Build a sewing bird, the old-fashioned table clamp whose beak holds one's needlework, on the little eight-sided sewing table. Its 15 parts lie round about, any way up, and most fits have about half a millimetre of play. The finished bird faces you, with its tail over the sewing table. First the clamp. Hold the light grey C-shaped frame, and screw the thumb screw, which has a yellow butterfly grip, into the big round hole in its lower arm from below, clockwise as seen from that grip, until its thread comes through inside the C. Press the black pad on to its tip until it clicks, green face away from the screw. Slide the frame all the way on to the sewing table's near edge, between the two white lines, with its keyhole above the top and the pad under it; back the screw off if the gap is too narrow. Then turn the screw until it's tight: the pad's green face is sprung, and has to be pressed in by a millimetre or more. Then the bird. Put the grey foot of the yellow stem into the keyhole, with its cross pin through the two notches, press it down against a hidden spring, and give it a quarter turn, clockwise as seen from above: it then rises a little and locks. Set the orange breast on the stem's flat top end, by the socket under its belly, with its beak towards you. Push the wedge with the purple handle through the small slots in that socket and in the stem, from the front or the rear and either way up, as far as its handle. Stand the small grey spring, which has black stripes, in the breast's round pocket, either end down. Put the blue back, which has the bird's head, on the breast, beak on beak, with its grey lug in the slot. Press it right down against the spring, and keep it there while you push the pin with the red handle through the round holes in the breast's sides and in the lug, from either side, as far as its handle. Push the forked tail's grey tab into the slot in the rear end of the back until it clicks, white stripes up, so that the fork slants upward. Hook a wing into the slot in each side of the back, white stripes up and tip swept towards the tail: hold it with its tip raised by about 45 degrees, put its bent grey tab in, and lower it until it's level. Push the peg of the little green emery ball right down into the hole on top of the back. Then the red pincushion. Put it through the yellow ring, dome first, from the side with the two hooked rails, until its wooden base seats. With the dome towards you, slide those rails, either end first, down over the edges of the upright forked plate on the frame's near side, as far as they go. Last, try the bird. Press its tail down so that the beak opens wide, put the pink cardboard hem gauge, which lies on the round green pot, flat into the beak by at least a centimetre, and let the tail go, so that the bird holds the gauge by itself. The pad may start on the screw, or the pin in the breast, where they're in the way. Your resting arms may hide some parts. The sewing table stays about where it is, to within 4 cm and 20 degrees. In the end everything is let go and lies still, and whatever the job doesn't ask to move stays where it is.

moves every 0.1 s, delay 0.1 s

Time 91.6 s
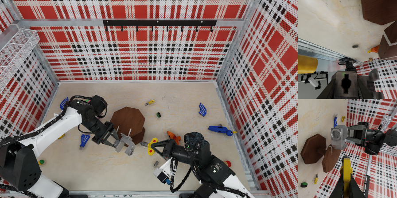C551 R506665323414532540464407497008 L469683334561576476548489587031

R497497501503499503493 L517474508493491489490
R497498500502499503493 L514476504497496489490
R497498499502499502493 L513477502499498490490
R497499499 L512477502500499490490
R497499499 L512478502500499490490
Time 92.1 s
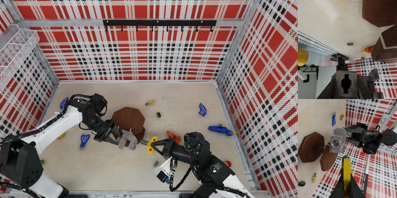C551 R506664323414531541464407496008 L470683335564573476541494591031

R497499499 L512478502501499490490
R497499498501498502493 L512478502501500490490
R497499498501498502493 L511478502501500490490
R497499498501498502493 L511478501501500490490
R497499498501498502493 L511478501501500490490
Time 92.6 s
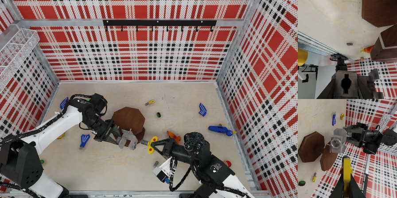C551 R506664323414531541464407495008 L471682335564573477540494591031

R497499498501498502493 L511478501501500490490
R497499498 L511478501501500490490
R497500498 L511478501501500490490
R498499498 L510479501501500491490
R498499498 L508483501501500493490
R498500498 L505488499501500495490
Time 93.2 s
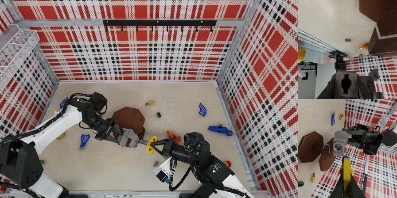C551 R506664324414530541465406494008 L473679336568570477539492592031

R499500498 L503491498500500497490
R499500498 L502492498
R499500498 L502492498501501497490
R499500498 L502492498501501497490
R499500498 L502492498
L502493498
L502493498
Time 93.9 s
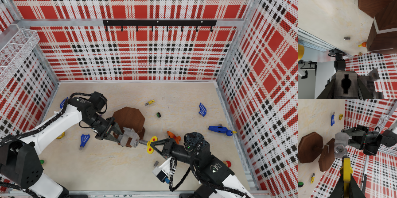C551 R506664323414529541465406494008 L473679336569569477539492592031

L501493498
L501494499
L501494499
L501494499
L501494498
L501495498
L501495498
L500495498
L500495498
L500495498
L500495498
L500495498
L500496498
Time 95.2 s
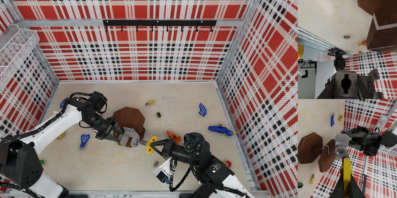C551 R506664323413529540466406494008 L473678336570568477539491592031

L500498499
hold
hold
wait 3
R497502500498501497493
R495504500497501493493
